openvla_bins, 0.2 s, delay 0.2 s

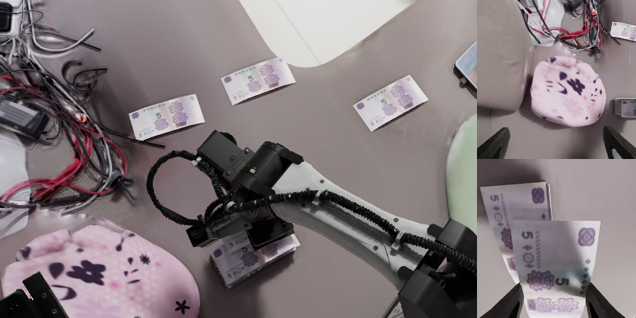R 32 97 879, 0 31 95, -42 -86 28, 62. L -269 176 623, -22 -10 97, 86 -48 15, 94. Camera 950, 0 -33 -94

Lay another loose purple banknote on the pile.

128 131 133 126 130 127 153 128 128 128 128 128 128 255
